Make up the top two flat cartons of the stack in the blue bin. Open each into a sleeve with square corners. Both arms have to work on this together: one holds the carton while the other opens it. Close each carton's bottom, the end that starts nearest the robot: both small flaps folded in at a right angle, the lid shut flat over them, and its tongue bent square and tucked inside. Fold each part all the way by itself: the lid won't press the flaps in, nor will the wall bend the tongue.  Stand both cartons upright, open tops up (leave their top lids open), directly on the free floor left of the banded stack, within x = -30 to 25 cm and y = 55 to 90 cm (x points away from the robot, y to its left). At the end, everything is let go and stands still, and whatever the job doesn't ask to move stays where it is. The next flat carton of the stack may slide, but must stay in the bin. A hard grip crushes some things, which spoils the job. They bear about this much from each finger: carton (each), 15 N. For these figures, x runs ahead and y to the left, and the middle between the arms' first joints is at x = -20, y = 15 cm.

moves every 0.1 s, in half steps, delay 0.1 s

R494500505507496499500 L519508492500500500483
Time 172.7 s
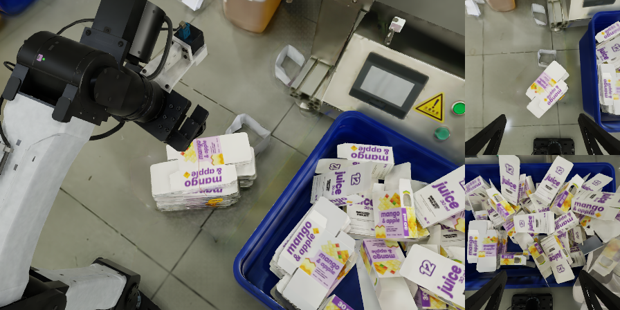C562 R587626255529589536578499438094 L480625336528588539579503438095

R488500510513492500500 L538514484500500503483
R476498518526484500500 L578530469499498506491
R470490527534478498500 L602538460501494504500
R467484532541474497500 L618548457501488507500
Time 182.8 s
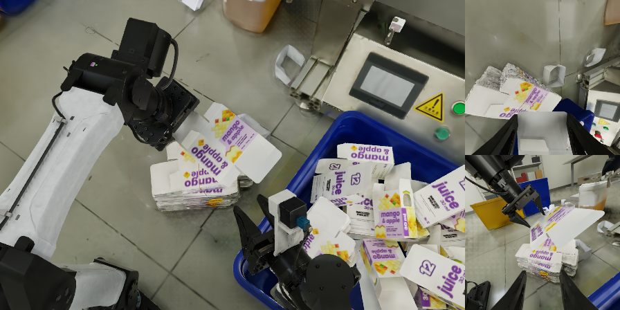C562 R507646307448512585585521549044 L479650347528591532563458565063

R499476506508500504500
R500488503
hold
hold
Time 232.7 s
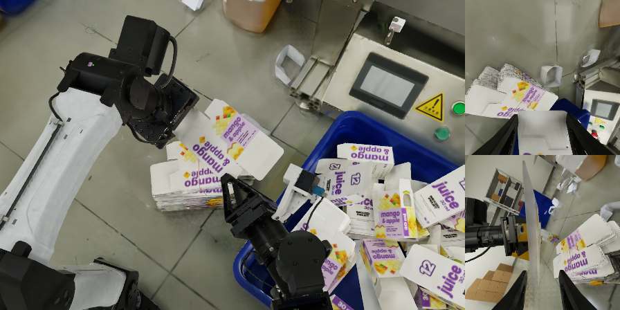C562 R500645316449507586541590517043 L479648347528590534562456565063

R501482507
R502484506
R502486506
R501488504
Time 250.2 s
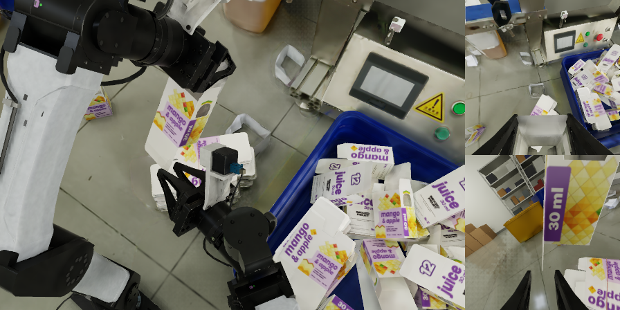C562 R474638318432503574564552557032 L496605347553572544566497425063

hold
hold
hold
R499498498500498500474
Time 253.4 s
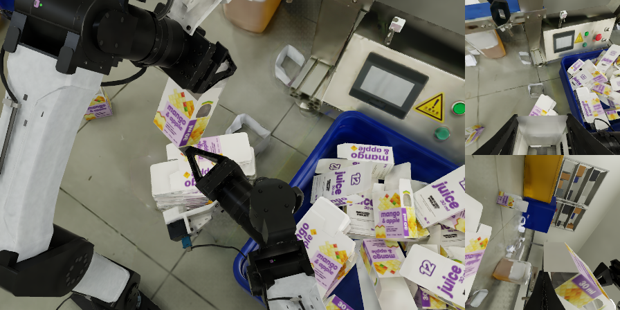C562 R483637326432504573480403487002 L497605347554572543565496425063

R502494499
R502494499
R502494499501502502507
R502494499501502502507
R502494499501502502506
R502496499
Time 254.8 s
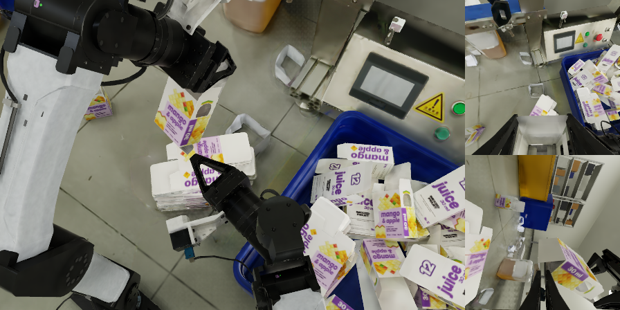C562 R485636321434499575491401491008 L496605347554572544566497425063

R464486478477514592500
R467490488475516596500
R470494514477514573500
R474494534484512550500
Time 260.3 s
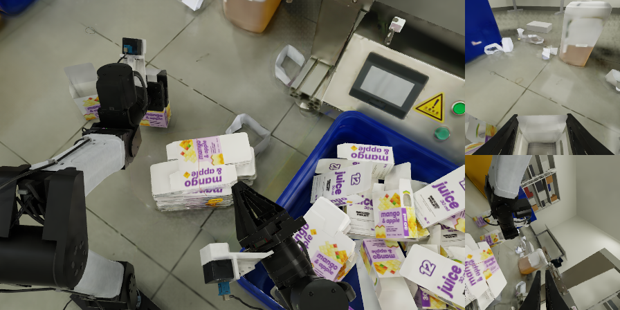C562 R502628306448477582546412504008 L457664388509537592599502489063

L487504516517492496500
L487500513515494496500
L488502507510494497500
L488504505506494498500
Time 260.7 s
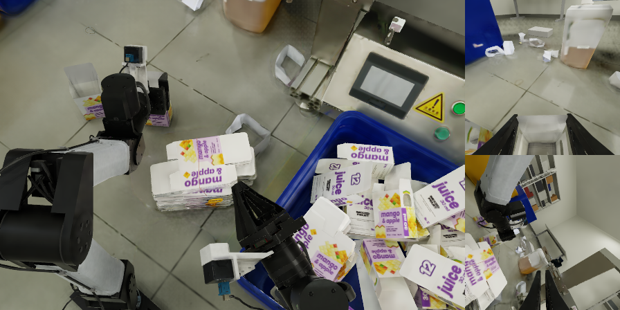C562 R502628306448477582546412505008 L457666390509531595599501490063

L487502503505494496500
L487502503503494497500
L488506502500494497500
L488510502500494497500
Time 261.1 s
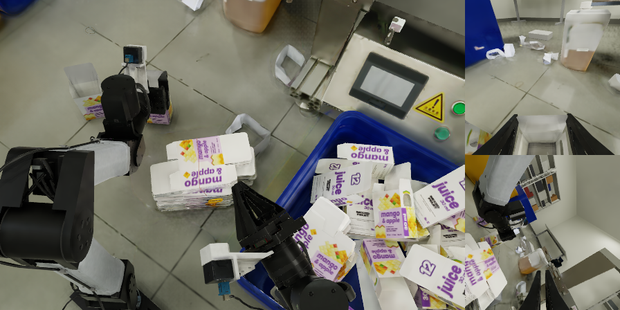C562 R502628306448477582546412505008 L457665390509529595600501490063

L488510502
L490506500
L494500499
L498496501
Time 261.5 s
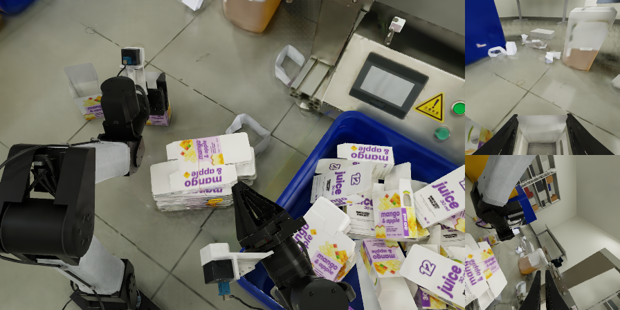C562 R502628306448477582546412505008 L455667390507529595600500492063

hold
hold
L503500500500500500514
L503500500498500501514
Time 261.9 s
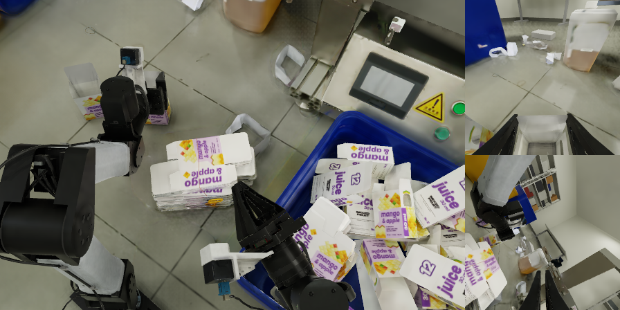C562 R502628306448477582546412505008 L455666390507528596600500493066

L502500499498500501509
hold
hold
hold
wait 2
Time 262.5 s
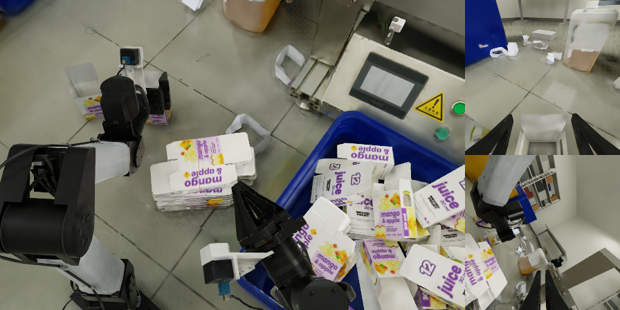C562 R502628306448477582546412505008 L455667390506529596600500494077

hold
hold
L501494502
L501494502
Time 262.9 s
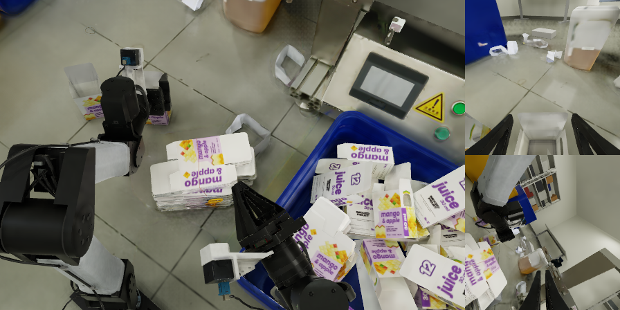C562 R502628306448477582546412505008 L455667390506530595600500494077

L500492503
L500492503
L500492503
L501492502
L500492503
L500494503
L500496503
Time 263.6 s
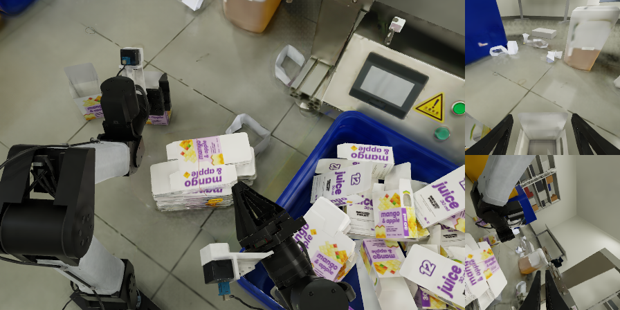C562 R502628306448477582546412505008 L455667390506530595600500494077

hold
hold
L500484487
L500470472
L498450450
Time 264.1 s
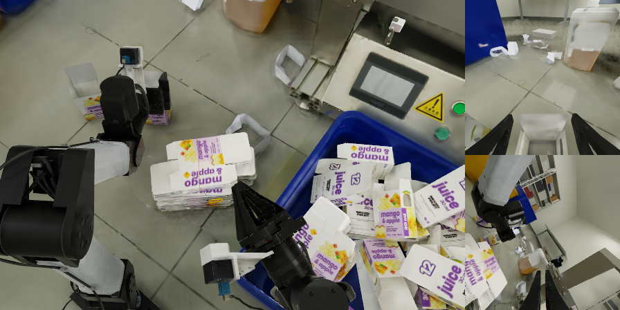C562 R502628306448477582546412505008 L455666390506529595600500494077

L496446433
L494454427490500500500
L495464429486500501500
L497476443480502501500
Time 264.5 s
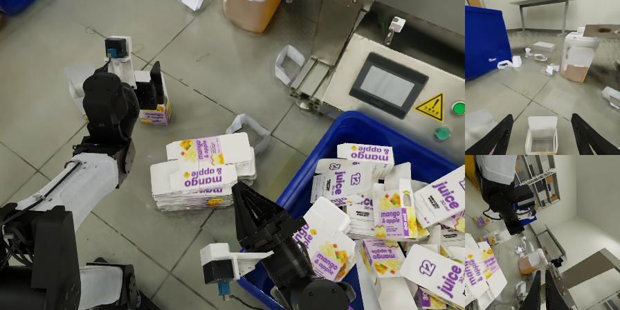C562 R502628306448477582546412504008 L454647381506520598600500494077

L498480457480502501500
L498488473482502500500
L499498480483502501500
L500516487484500500500
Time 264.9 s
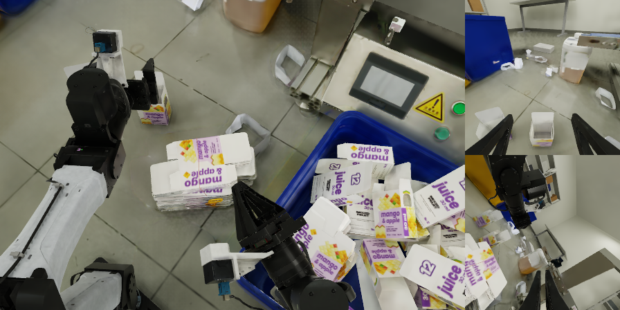C562 R502628306448477582546412504008 L454638375506523597600500494077

L501522494487500500500
L500522497490500500500
L502514499493502501500
L502510499
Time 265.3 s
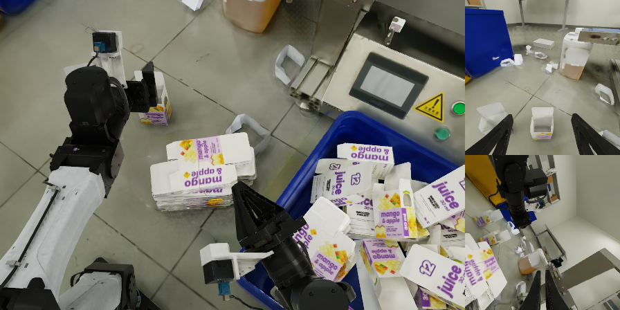C562 R502628306448477582546412504008 L454639373506527596600500494077

L503508500
L501506502
L501504502
hold
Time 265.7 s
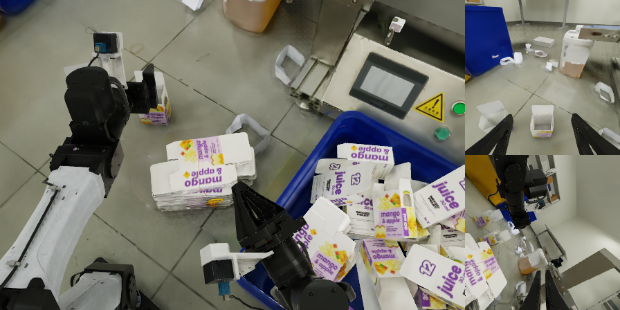C562 R502628306448477582546412504008 L454640373506529596600501494077

hold
hold
hold
hold
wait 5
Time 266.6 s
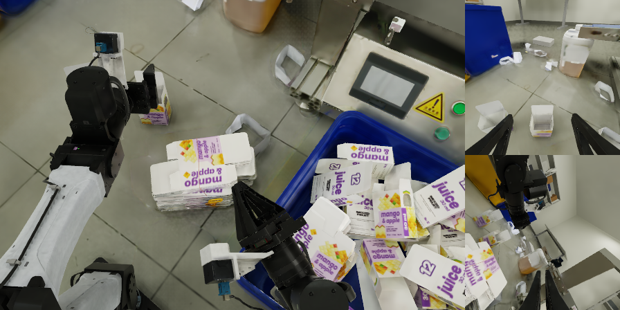C562 R502628306448477582546412504008 L454641373506529596600501493077

hold
hold
hold
hold
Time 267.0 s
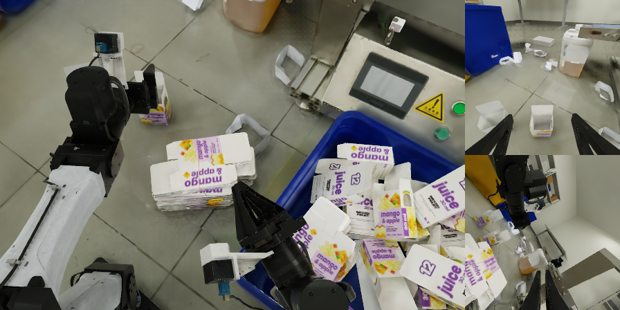C562 R502628306448477582546412504008 L454641373506529595600501493077

hold
hold
hold
hold
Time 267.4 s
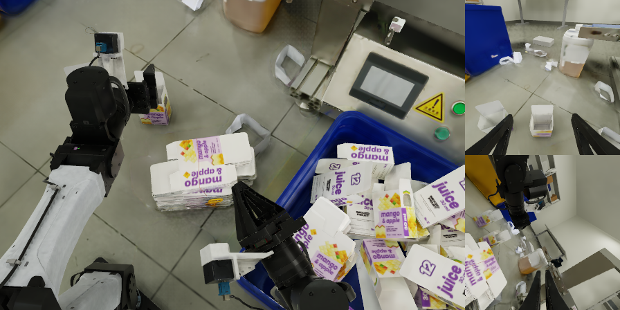C562 R502628306448477582546412504008 L454641373506529595600501493077

done
